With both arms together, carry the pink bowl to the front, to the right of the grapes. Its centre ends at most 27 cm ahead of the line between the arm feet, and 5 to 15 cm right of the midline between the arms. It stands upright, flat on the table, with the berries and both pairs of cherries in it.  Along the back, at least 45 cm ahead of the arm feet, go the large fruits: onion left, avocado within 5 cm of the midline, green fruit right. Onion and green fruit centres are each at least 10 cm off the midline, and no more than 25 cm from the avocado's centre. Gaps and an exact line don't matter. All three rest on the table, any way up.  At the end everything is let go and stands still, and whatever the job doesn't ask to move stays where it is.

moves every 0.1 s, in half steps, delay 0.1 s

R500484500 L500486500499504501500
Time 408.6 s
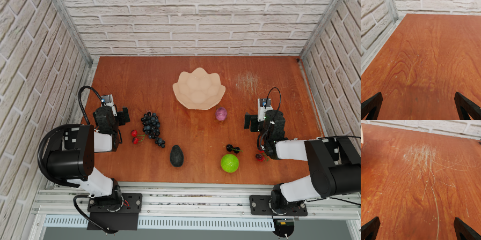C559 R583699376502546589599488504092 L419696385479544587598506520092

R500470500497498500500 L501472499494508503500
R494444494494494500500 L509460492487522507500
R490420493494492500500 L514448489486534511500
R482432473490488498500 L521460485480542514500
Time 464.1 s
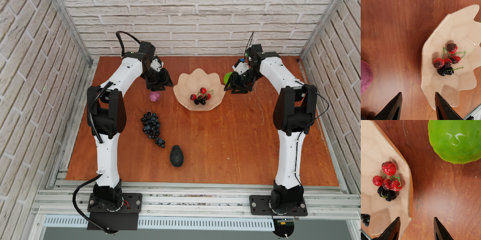C559 R554696402450585514586551501041 L483689408551584517585448502041

R513440507513508504500
R510436510514506506500
R508436509513506504500
R510438507513504504500
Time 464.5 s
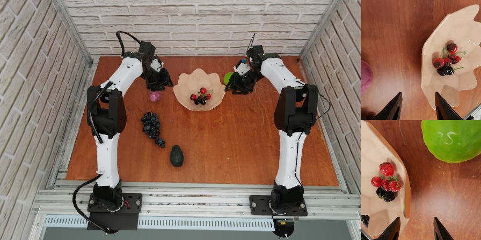C559 R554697402449585514586551500041 L483689408551584517585448502041

R510438507513504504500
R510444507511504503500
R507460504508502503500
R501484501
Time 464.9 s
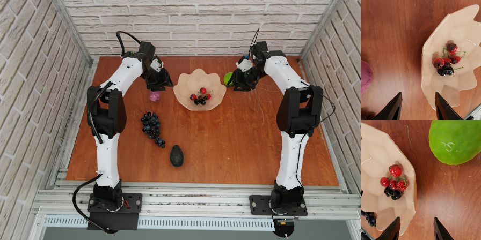C559 R555690403448583520585553501041 L483689408551584517585448502041

hold
R499506501
R500506500
R500506500
R500506500
R500506500
R500506500
R500504500
R500504500
R500504500
R499504501
R500504503
R493514504 L507508501
R487526507 L517518506
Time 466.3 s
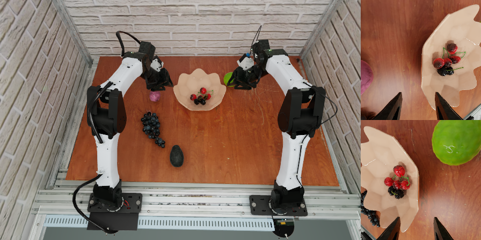C559 R555688403448583521585553501041 L483689408551584517585448502041

R476544512 L528536512501502499500
R469562517 L539552515
R463570514 L542558515
R460570511 L538556513
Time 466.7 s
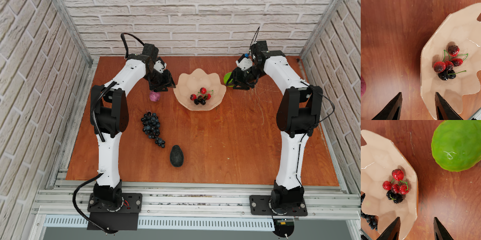C559 R554692405447582521584554501041 L486694410551584517585448500041

R469560508 L530542510
R477550508 L523532509
R487538504499504496494 L513522504499496499494
R492532500499504496494 L508518500497496500494
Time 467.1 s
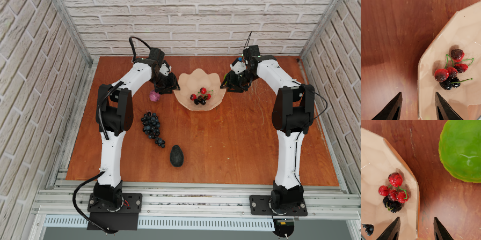C559 R549698407447582521584554502040 L490699412552584518585448499040

R494528497496502496488 L506514497497498500488
R496526496496502496488 L504514496496498501488
R496524496496502496488 L504514496496498501488
R496524496496502496488 L504514496494498500488
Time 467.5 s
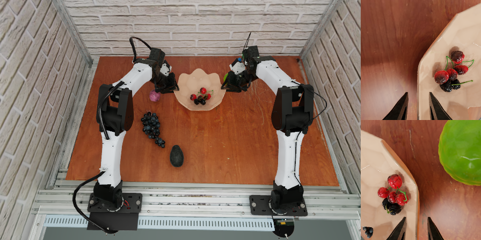C559 R549699407447582521584554501024 L491700412552584518585448499024

R496522496499500496488 L504510496496498499488
R499518496497500497491 L503504497497498500491
R501512499499500499493 L503500497499498499493
R501504501500500500495 L501500499500500500495
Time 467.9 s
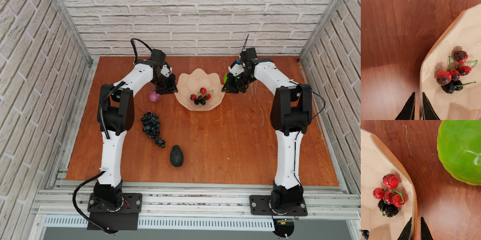C559 R548701407448583520585553500006 L491701412551584517585448500005

R504502501
R506502500 L496500499
R504502501 L496500499
L496500499
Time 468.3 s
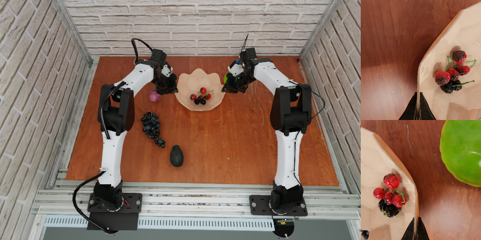C559 R548701407448583520585553501003 L492701412552584517585448500002

R501496499 L496494499
R501488499 L497488497
R500476500 L497474497
R500462500 L497462497
R500452500 L496450499
R501442504 L499442501
R501450504 L500450503
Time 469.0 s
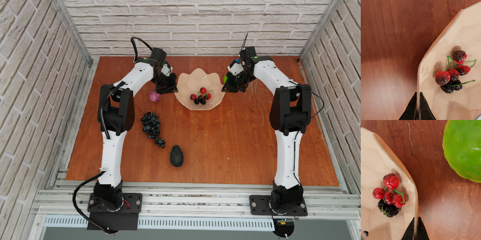C559 R547699406448583519585553501003 L491699411551585516586448501002

R501462504 L500462503
R501470501 L499470501
R501472504 L499472504
R501472504 L499472504
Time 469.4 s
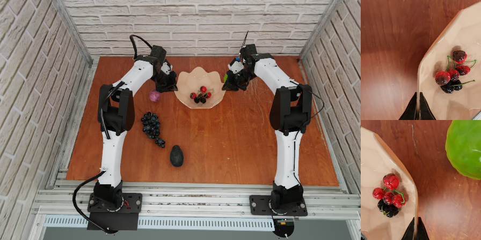C559 R547697406448584518585553501003 L491697411551585515586448501002

R501472504 L500472506
R503474506 L500474506
R503476506 L501476504
R501478504 L501480504
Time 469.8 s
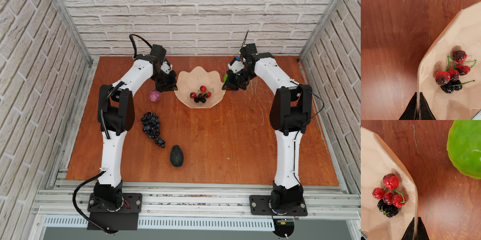C559 R547696406448583518585553501003 L491696411551585515586449501002

R501482504 L501484504
R501484504 L501484504
R501484504 L500486503
R503484503 L500486503
R501486501 L501488501
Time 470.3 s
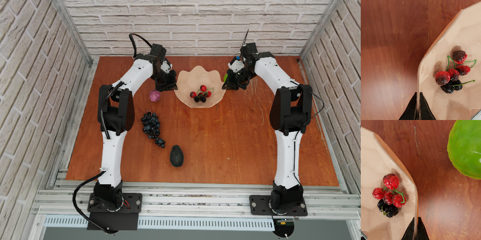C559 R547695406448583518585553501003 L491695411551585516586449501002

R501488501 L501490501
R501494501 L501494501
hold
hold
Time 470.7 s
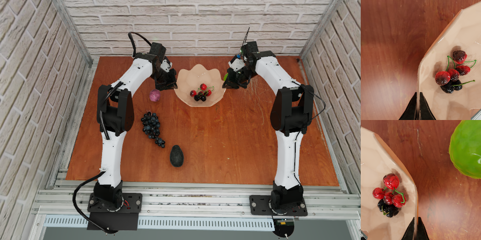C559 R547693406448583520585553502003 L491693411551584517586448500002

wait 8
R504502490 L504502490
R507502479 L509504477
R513504453 L513504453
R521500435 L518502435
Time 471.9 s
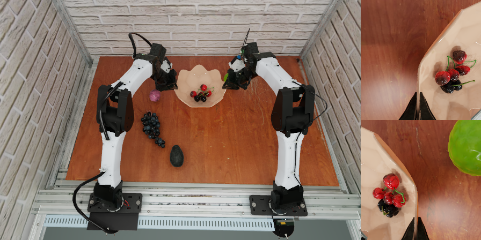C559 R548694405448583520585553501003 L492694410551584517586448500002

R524498424 L522496422
R526496424 L525494423
R526500424 L524498424
R526504427 L524502424
